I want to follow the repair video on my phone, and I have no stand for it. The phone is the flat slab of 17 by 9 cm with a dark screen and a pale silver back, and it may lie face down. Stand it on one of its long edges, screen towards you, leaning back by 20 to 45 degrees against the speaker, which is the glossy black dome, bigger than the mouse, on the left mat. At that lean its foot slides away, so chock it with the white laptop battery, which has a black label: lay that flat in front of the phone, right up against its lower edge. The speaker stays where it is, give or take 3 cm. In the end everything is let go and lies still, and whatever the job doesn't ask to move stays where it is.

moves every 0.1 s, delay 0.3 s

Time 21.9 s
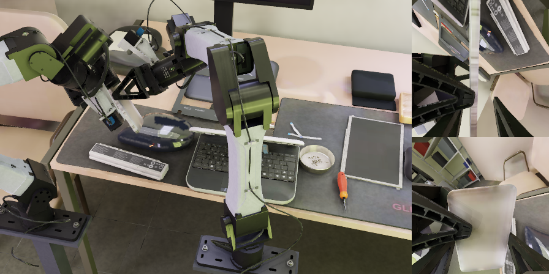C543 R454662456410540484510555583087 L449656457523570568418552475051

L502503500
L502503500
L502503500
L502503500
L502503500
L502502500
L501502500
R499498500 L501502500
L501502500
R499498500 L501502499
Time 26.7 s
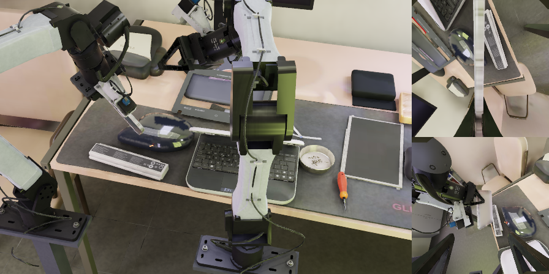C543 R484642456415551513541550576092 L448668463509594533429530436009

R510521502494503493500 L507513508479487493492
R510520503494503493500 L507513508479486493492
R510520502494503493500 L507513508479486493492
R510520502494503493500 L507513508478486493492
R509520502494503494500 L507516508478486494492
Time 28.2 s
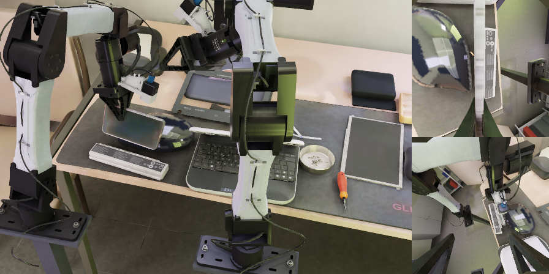C543 R484643456416552513543551575092 L450696473511593464463470412009

R509519503495502494500 L504511502497498498492
R509519503495502494500 L503510501497498498492
R509519503495502494500 L503510500497498499492
R509519503495502494500 L502510500497498499492
R508518502495502494500 L502511499496498499492
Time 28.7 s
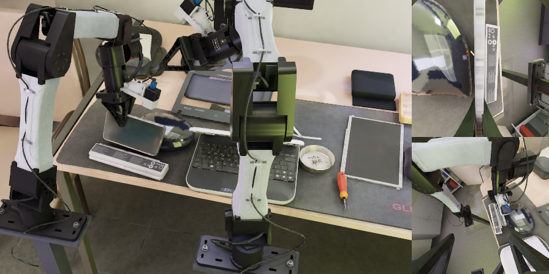C543 R484643456416552513543551575092 L451699473510591460463466413009

R506515502496501495500 L502511498496498499492
R503511502497501497500 L502509498497498499492
R502508502 L501506498497498499492
R502507502 L501505497497498499492
R501506502 L501504497497498499492
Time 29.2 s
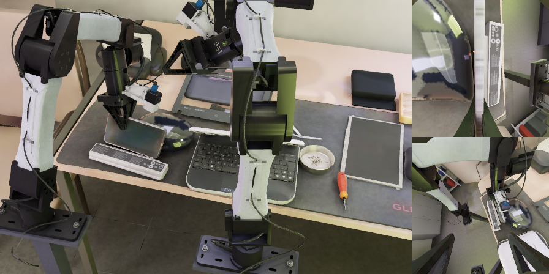C543 R486646456418556513546551573092 L451702474510591460464465413009

R501506502 L501504497497498499492
R501506502 L501504497497498499492
R501506502 L501504497497498499492
R501506502 L501504497497498499492
R501506502 L501504497497498499492
R501505501 L501503497
R501504501 L500502498
L500501498
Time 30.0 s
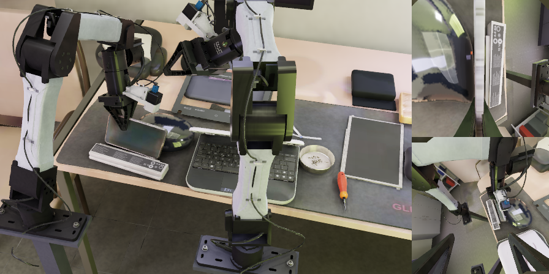C543 R487647456419557513547551572092 L451703474510591459464465414009

L499501498
L499501498
L499501498
hold
hold
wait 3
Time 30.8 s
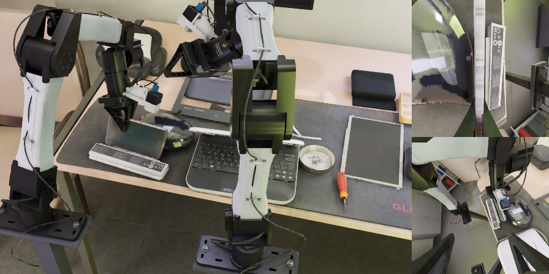C543 R487648456419557512547552571092 L451703473511590458465464414009

hold
L499500499
L499500498499501501492
L498500497498501501492
L498499497497501502492
L498499498497501502514
L499499501498501501506
L501498505500501501512
L502496506501501500506
L502495507501501500514
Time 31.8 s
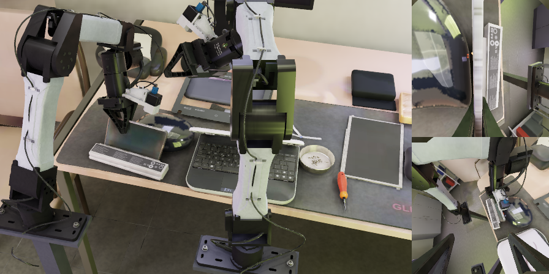C543 R487648456419557512547552571092 L451704472511588455466460415017

L502494507501501500510
L501488510503501500507
L499483513505501499500
L498477517507500498505
L496473518509500498500
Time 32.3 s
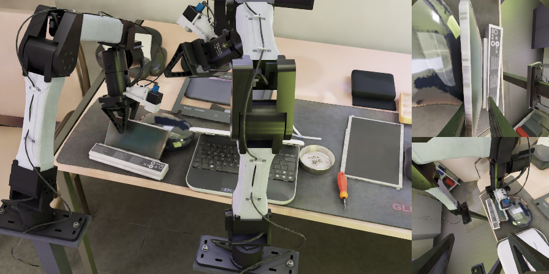C543 R487648456419557512547552571092 L451703473511588454466460415034

L496467516513501497515
L495461514516502496513
L494454511519502495524
L493452508520502495519
L493455506519501496524
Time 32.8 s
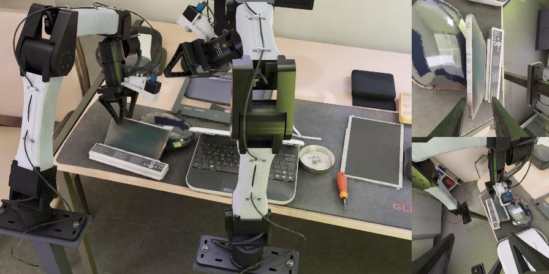C543 R487648456419557512547552571092 L451696477515591461467468411051

L492460504518501497516
L492470503515501498514
L493477502512501499508
L494486502508502500500
L495492502506502501500
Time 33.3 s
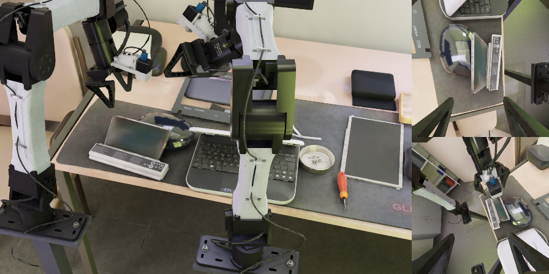C543 R487648456419557512547552571092 L449679478522596481466490406088

L495495502504502501500
L496495502504501502500
L496494502504501501500
L496494502504501501500
L496494502504501501500
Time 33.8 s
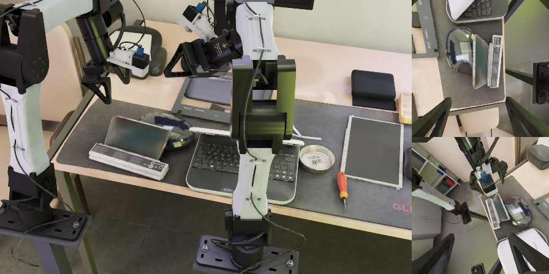C543 R487648456419557512547552571092 L449677479523596485466493406092

L497494502504501501500
L497494502504502501500
L497495502504502501500
L497495502504501501500
L497495502504501501500
L498495502504501501500
L498496502503501501500
L498496501503501501500
L498496501503501501500
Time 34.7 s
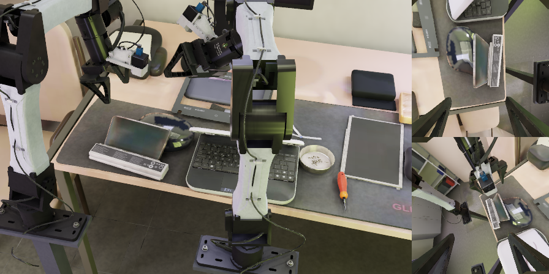C543 R487648456419557512547552571092 L448677479523596486465494406092

L498496501503501501500
L498496501503501501500
L498496501503501501500
L498497501
L499498501
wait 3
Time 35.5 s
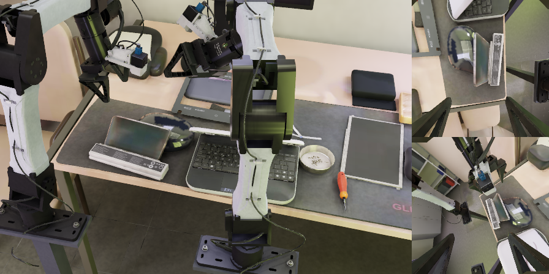C543 R487648456419557512547552571092 L448676479522597488465496406092

hold
hold
hold
hold
hold
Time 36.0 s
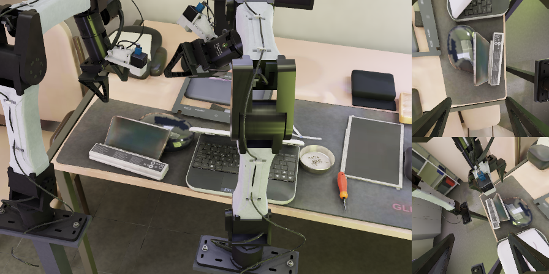C543 R487648456419557512547552571092 L448676479522597488465496406092

hold
hold
hold
hold
hold
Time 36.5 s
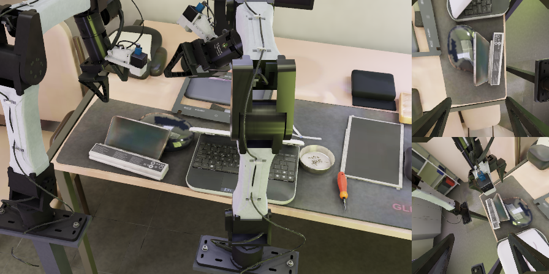C543 R487648456419557512547552571092 L448676479522597488465496406092

done
